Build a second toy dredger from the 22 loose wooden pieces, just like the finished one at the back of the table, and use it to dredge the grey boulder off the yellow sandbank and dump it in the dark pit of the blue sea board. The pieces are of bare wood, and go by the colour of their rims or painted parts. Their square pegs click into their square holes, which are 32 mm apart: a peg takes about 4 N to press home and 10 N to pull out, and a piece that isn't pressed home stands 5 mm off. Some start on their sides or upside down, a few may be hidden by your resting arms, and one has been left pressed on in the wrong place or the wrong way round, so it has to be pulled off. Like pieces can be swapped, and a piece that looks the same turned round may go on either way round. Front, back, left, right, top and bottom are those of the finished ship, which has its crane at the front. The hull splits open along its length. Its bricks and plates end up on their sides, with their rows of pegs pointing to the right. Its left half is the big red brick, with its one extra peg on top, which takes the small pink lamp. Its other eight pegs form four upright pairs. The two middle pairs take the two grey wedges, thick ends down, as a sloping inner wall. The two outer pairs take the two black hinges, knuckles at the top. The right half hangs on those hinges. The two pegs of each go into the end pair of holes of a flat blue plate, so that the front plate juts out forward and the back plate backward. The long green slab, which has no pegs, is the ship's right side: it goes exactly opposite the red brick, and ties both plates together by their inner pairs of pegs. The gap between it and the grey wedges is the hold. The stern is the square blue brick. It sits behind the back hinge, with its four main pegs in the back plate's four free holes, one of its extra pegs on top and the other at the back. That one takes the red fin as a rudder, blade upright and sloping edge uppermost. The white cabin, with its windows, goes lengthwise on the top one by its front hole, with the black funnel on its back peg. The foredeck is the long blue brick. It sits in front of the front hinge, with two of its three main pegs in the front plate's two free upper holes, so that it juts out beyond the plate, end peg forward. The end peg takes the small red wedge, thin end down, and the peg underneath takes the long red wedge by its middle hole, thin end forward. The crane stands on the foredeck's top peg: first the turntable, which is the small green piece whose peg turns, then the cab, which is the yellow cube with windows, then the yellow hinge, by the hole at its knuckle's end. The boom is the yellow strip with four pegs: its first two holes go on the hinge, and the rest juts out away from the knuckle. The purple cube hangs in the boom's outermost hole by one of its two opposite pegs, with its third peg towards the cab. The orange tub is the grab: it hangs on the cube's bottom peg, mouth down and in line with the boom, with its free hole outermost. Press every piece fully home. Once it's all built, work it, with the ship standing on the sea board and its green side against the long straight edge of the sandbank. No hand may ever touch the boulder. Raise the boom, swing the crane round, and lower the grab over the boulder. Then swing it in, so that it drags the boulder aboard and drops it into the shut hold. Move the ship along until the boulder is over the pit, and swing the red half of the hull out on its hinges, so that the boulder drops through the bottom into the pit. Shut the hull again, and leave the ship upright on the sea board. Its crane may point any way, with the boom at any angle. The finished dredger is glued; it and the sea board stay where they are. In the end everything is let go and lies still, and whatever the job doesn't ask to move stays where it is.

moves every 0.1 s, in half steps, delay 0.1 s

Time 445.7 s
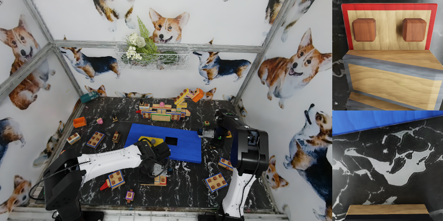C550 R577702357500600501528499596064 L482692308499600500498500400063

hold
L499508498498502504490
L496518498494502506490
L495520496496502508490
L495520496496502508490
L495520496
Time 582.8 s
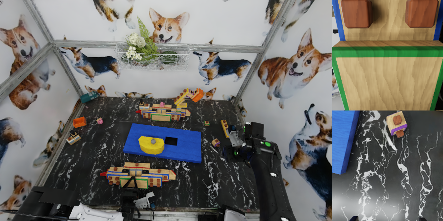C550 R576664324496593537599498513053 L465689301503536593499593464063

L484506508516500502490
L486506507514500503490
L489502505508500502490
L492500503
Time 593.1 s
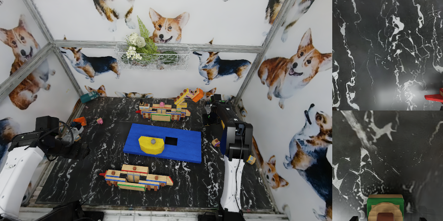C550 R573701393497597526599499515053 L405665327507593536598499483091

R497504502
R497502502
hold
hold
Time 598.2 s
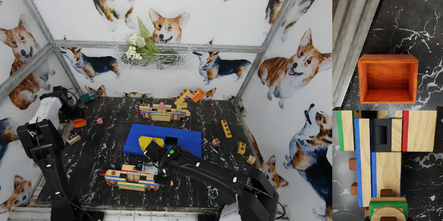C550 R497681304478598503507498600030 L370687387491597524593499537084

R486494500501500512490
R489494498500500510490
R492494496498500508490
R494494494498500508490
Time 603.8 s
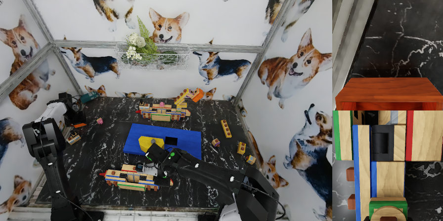C550 R496685304473596502507500600030 L369700389491597523593500537063

R524534489496502491490
R535542484493502483490
R548548475488502475490
R563562467485502467490
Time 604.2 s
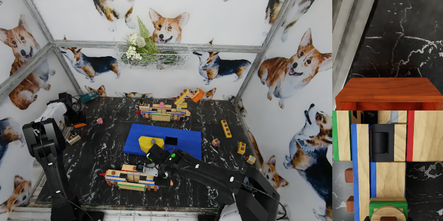C550 R496686304472596502507499600030 L369700389491597523593500537063

R563560467485502467490
R561560469485502467490
R561560469485500467490
R561560469485500467490
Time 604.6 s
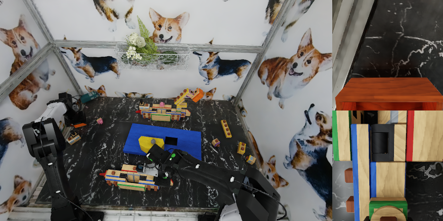C550 R496686304471596503507499600030 L369700389491597523593500537063

R561560469485500467490
R561560469485502467490
R561560469485502467490
R561560469485502467490
R529528485494500484490 L504468502
R497496502503500501490 L507436503
R498498501503500501524 L539414512508500494490
R501500502502500499524 L569404521518500490490
R509466499502500499521 L609406518520502484490
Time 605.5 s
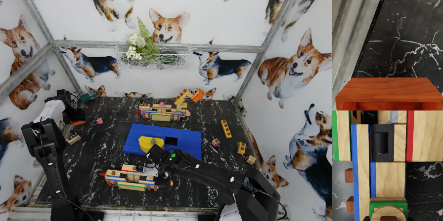C550 R496686304471596503507499600042 L370695390491597524593499538063

R516432499 L632390524527504479490
R494398523502512525500 L640376526533504478490
R466376550505526554500 L638378523536502475490
R445374576504534589500 L637384514536500471490
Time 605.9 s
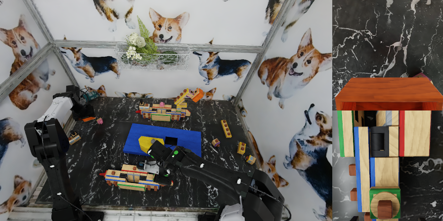C550 R496679305467594504511500599052 L389685392501595531593488534063

R426374591506536612500 L639388510535500469490
R437366589511526623518 L644388502535502467490
R447350579518514630518 L649386496534504465490
R475326553532498626510 L653384484534506460490
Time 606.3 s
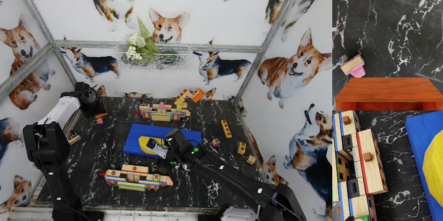C550 R492667318430569517531509595065 L411675391513590541592473530063

R501308526543486621500 L651382478533508459490
R522314490552476602500 L651384463530510455490
R536328464557470587500 L650386454528510452490
R533364449551470562500 L650388440525514452490
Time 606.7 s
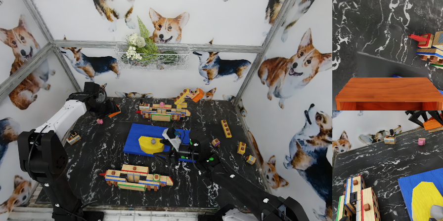C550 R494650324406522524528513595070 L435665385531582548587455522063

R529392447546474544500 L648388429523516448490
R515422458535480527500 L642388417520518448490
R507444471526488517500 L636390408517520447490
R502464484516494509500 L628392397515522447490
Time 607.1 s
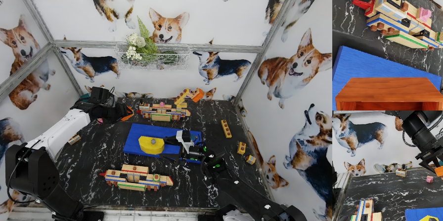C550 R498638319401498515515501599070 L457655371551571548576437513063

R500476493509498506500 L623396388512524446490
R501480497506500506500 L612400376507528447490
R502482499506502506500 L604402367505530446490
R502486499505502504500 L592408358502532446490
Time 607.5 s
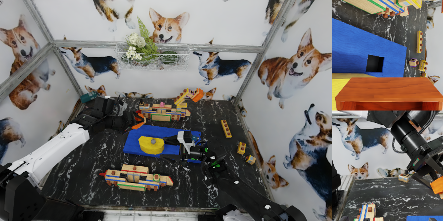C550 R498636318401495513513498599070 L475647352571558540562422505063

R500492500 L582412350499534448490
R500496500 L566418359498534451490
L553422370497532456490
L535432402499526462490
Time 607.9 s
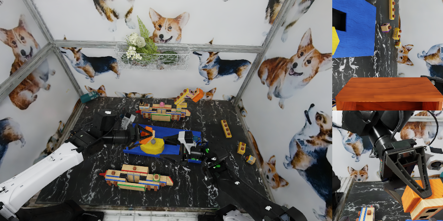C550 R498634317401493512513496599070 L487641329586544524546411501063

L523440424501520470490
L514448457504514478490
L509452474507508481490
L504456485509506484490
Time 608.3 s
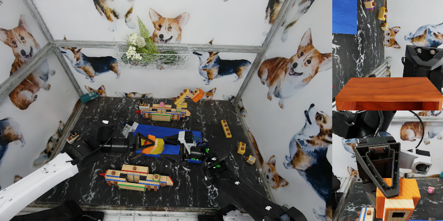C550 R498634317401493513513496599070 L490638318592537515537407502063

L504460488508506487490
L503460486509506489490
L503458486511506488490
L502462489510504491490
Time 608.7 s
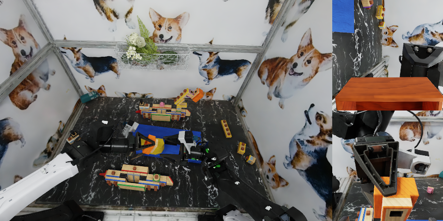C550 R498634318401493513513496599070 L490637318593535515535406501063

L503472493507504493490
L503488498
L501496502
L502496503
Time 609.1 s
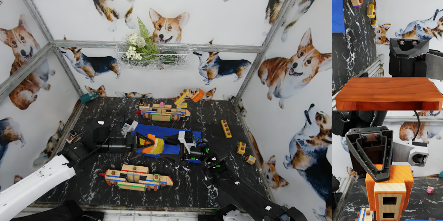C550 R498634318401493513513496599070 L490633316594531514531405497063

L501498504
L501498504
L501498504
hold
hold
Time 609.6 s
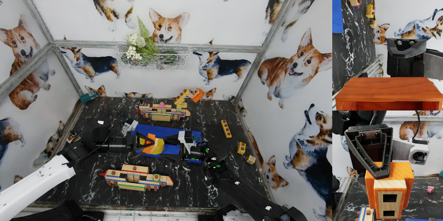C550 R498634318401494513513497599070 L490632316594530514531405497063

L498504501
L498504501
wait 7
R480498506
R463496510
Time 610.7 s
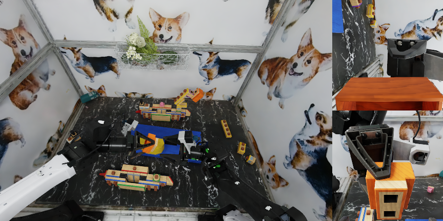C550 R498634318401494513514497599070 L490632317594530514531405497063

R463496513
R462490519
R465484519
R464484515
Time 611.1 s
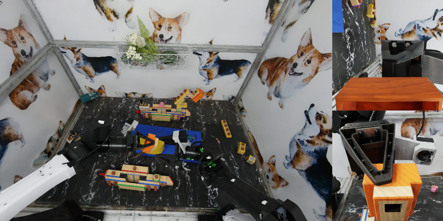C550 R493635318401495512512499599070 L490632317594531514531405497063

R468486517
R477488516
R478488515
R479486512
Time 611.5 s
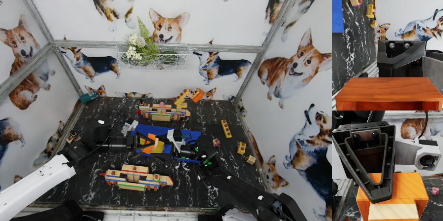C550 R489635319401495513513499599070 L490632317594531514531405497063

R476486511
R476486511
R479488512
R485488510
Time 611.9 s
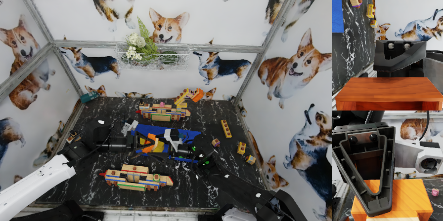C550 R487635319401495513513499599070 L490632317594531514531405497063

R488488508
R490488507
R490488507
R493488507
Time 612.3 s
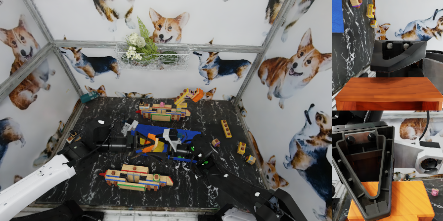C550 R486635320401495514514499599070 L490632317594531514531405497063

R493488507
R493490504
R496494501
R498496501
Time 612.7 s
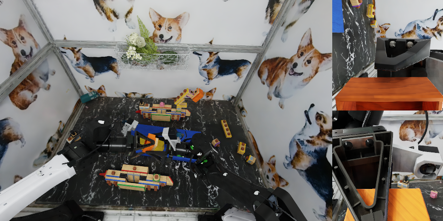C550 R485634320401494514514497599070 L490632317594531514531405497063

hold
hold
hold
R500500500500500500460
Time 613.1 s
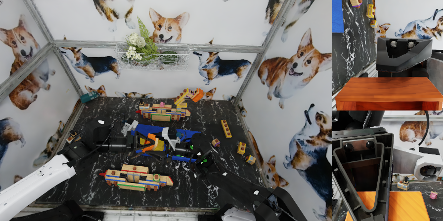C550 R485633320401494513514497599070 L490632317594531514531405497063

R500500500500500500460
R500500500500500500460
R501500502500500500460
R501500502500500500460
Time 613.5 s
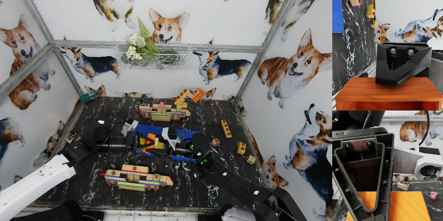C550 R485633320401494513513497599053 L490632317594531514531405497063

hold
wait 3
L502500499500500500515
L502500499500500500515
L500500500500500500514
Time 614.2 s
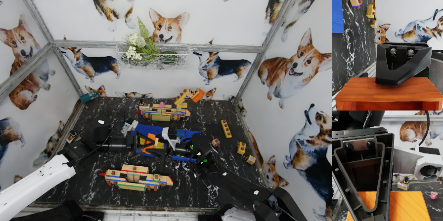C550 R485634320401494513513497599053 L490632317594531514531405497070

hold
R501496497
R501496497
R501496497 L469492494
R501496497 L438482491
L418488514502490506500
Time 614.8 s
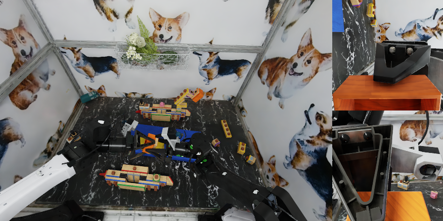C550 R485634321401494513513497599053 L489632317594531514531405497077

L414496537506482513500
R507482517497506499490 L430520569507474522500
R512468535493512497490 L443540594507466529500
R530498581472530487490 L447560615506460534500
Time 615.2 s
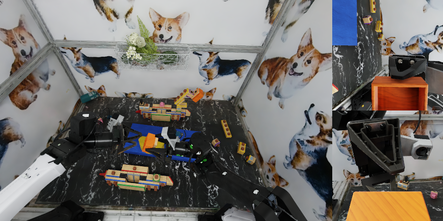C550 R485633321401495514514497599053 L477632325590535525536407498077

R552540620449546479490 L444568627507454539500
R575592635429558470490 L431568634512450543474
R586626638417562467490 L423566636513448544474
R602650619410564467490 L414566637515446548486
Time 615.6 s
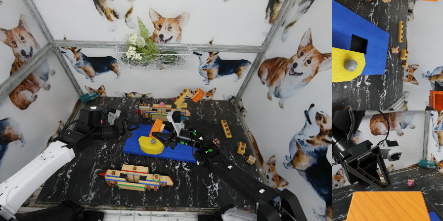C550 R493633338406506535535511593053 L470644343575550542552415507058

R614654601407564466490 L406566640517444551500
R630654574408566468490 L395566638520444554500
R639650556409564469490 L385564638519442557500
R649650525408564471490 L372564632519440560500
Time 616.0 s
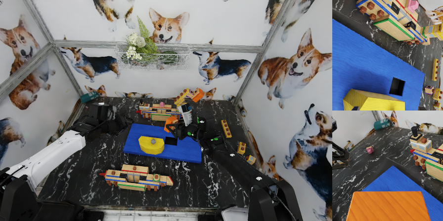C550 R510650355425538555566536566053 L459658362549564559569430520051

R655648504407564469490 L363564626518438563500
R658640470405564470490 L351564612517436568500
R660632448402564469490 L344564601515434572500
R660618416401562471490 L334562583513432576500
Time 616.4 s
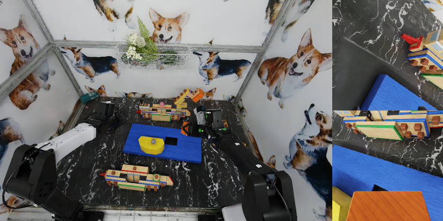C550 R534668359451569553587544522053 L442674380511571569579452537051

R658608394397562473490 L325558570510432580500
R649590363394558475490 L329548548508434579500
R640576343389556476490 L339538529507436578500
R622558326389552478490 L372518511506448566500
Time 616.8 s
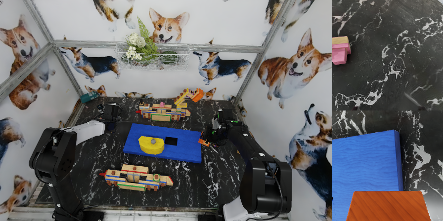C550 R559680350475593528592532475053 L420689390466567566578481559051

R608544316388548481490 L399504503507456553500
R566558354413532489490 L432488500507470536500
R533572398439516495490 L454480500507478524500
R506568433461506500490 L467482498506486516500
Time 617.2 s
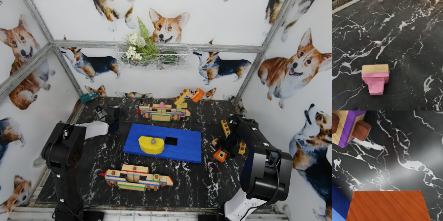C550 R576687333486599493584508446053 L408693392442556560570496571051

R495562450472502502490 L474486498503488512500
R496550462481502501490 L478492496502490511500
R496546469483502500490 L479496495500490510500
R496546466483502500490 L482498495500492507500
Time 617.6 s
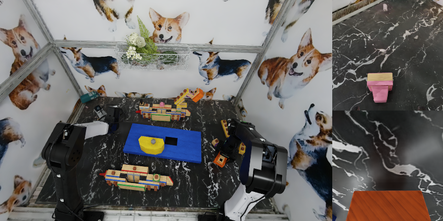C550 R576694330486598486583504445053 L406692392439552559568497573051

R495546465484502501490 L488500496499496506500
R494536463484502501490 L493502497
R493526464484502501490
R494518466484502501490 L502504499
